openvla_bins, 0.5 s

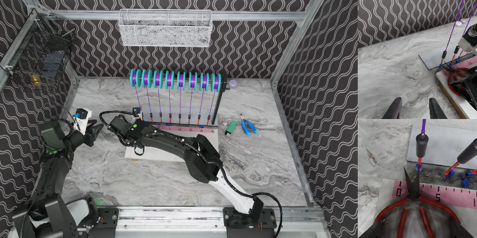R -170 61 960, -3 -7 100, 100 -5 3, 74. L -328 21 868, 45 -47 76, 87 42 -26, 32. Camera 921, 1 -55 -83

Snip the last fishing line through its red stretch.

129 118 134 128 128 128 213 128 128 128 128 128 128 89
